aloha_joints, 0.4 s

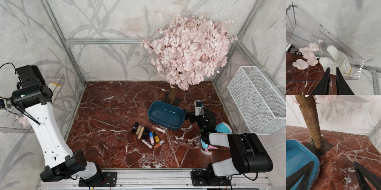R joints 3 85 20 46 -5 -5, 385 -270 108, 94 13 -31, 15 -99 5, 95. L joints 29 84 119 -82 -31 -78, 228 530 406, 27 73 -63, 77 23 59, 17. Camera -122 52 880, 63 1 -77, 0 -100 -1
[0.514, 1.470, 2.072, -1.427, -0.540, -1.362, 0.17, 0.053, 1.478, 0.357, 0.806, -0.079, -0.085, 0.99]

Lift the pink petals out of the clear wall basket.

[0.571, 1.540, 2.142, -1.556, -0.529, -1.425, 0.13, 0.053, 1.478, 0.357, 0.806, -0.079, -0.085, 0.99]
